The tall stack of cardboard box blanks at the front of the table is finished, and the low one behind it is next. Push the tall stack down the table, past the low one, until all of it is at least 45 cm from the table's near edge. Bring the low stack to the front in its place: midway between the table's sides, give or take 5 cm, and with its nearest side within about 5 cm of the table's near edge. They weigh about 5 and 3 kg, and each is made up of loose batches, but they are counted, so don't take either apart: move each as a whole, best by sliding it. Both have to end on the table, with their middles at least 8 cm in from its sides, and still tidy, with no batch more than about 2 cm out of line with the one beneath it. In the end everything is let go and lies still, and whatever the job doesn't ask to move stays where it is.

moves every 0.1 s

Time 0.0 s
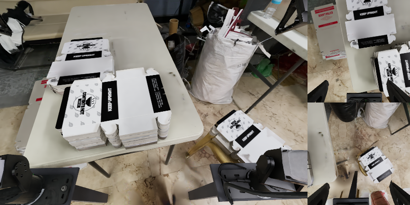C553 R584539334500589546600500501092 L406540330500590543600500501092

L511505507
L521509513499499501500
L539518525498497502500
L549525533497493504500
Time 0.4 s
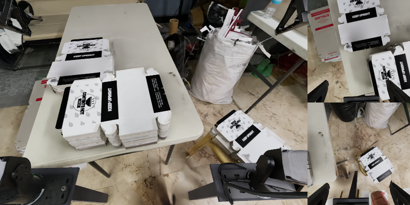C553 R584539334500589546600500501092 L417543335501590543600501495092

L554531537496490504500
L552533538496487505500
L549533539498486506477
L549530542500486506477
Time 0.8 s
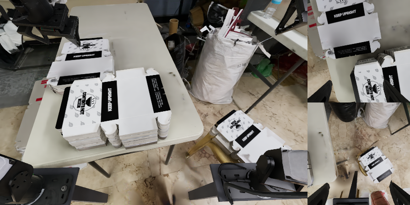C553 R584539334500589546600500501092 L437558347494594534600507498075

L549526545502486507465
L549526546503487507475
L546532545503487508462
L543538543502487508473
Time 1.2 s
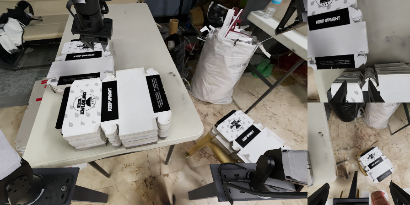C553 R584539334500589546600500501092 L455571361483594530599516506026

L534546540501487510469
L529552539500487511481
L515560534500487513500
L506565530500486514500
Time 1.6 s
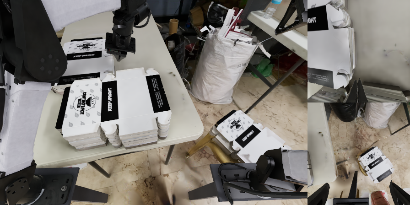C553 R584539334500589546600500501092 L464592372469592522595529515000

L494559521500487514500
L489552517502489513500
L487535512503492510500
L488522510504493508500
